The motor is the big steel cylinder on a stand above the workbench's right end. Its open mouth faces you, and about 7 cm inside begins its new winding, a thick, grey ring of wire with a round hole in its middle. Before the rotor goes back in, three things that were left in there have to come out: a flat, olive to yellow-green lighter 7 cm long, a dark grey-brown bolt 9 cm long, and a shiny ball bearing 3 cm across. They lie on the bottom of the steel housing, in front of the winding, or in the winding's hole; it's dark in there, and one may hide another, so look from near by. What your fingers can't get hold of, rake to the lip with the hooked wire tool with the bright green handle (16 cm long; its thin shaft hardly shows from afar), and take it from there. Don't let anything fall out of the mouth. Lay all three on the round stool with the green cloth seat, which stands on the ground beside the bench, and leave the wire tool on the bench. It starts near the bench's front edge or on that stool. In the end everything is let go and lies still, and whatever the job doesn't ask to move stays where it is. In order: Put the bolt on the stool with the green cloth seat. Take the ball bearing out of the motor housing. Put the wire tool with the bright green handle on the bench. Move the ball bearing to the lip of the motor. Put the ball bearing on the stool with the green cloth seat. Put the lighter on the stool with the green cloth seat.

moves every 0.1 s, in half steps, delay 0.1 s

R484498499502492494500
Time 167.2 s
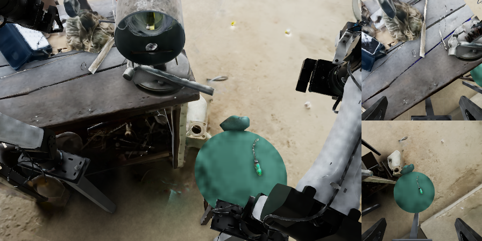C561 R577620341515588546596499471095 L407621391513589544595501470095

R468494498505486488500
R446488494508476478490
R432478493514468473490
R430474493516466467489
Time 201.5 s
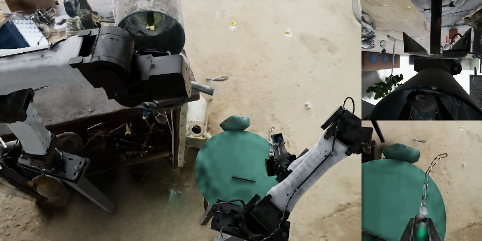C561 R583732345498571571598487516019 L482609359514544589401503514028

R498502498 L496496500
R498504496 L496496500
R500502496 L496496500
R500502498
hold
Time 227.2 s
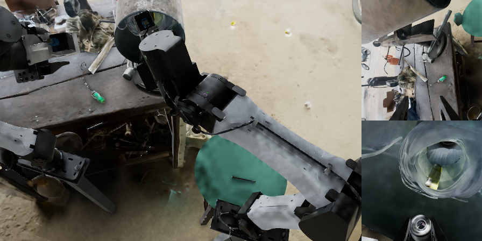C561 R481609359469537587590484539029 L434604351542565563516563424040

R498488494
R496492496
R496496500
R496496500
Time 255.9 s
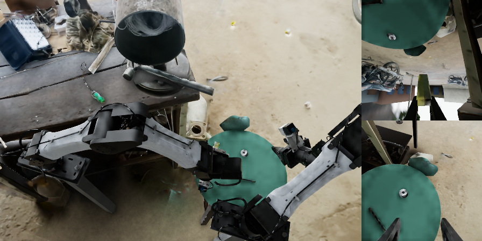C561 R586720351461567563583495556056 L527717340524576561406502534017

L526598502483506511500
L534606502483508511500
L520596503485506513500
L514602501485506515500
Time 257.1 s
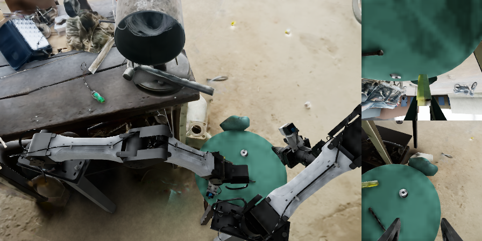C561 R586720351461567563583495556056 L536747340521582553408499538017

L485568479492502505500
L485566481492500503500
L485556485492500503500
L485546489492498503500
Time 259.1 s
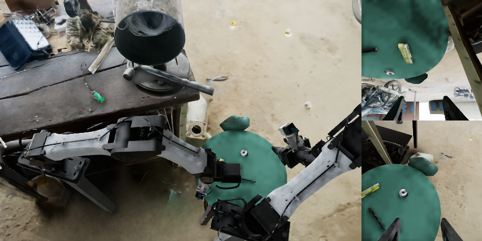C561 R586720351461567563583495556056 L524734337517585550408496538055

L508430497503502492500
L510454497
L504466498
L504468500
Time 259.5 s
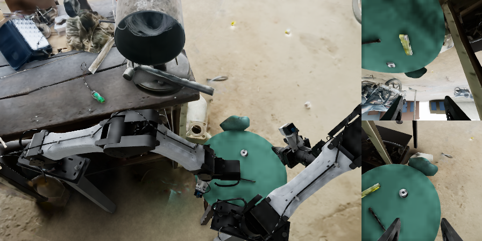C561 R586720351461567563583495556056 L524729337519585549408498539055

L504468500
L504468500
L504470500
L504480502
L498494504
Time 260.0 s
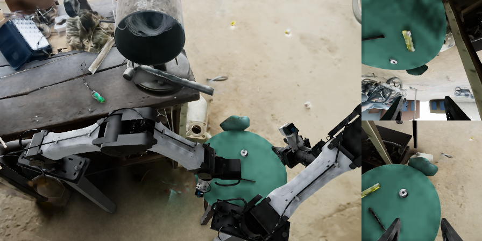C561 R586720351461567563583495556056 L526724337521584550408500539055

L494506504
L494508502
L496506502
L498506502
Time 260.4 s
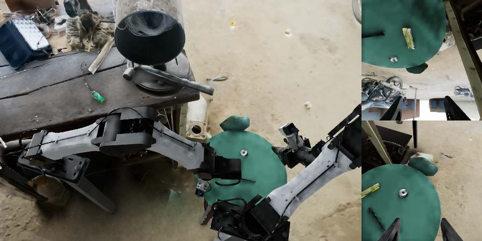C561 R586720351461567563583495556056 L525724337521584550408499539055

L498506500
L498506500
L498506500
L498506500
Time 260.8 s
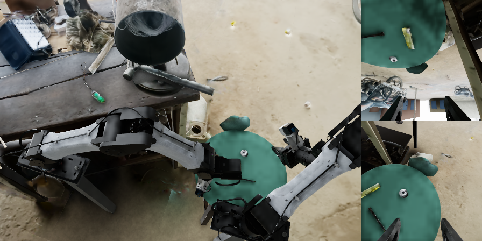C561 R586720351461567563583495556056 L525724337521584550408499539055

L498506500
L498506500
L498506500
L498506500
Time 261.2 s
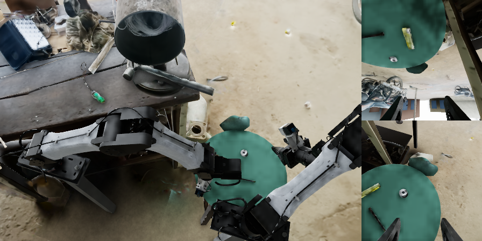C561 R586720351461567563583495556056 L525724337521584550408499539055

L498506500
L498506500
L498504500
L498504500
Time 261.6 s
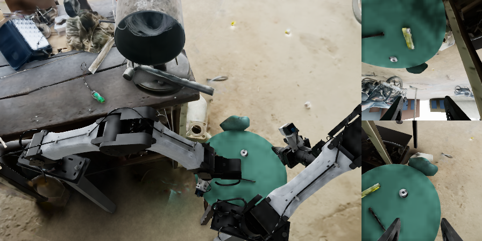C561 R586720351461567563583495556056 L525724337521584550408499539055

L498504500
L498504500
L498504500
done
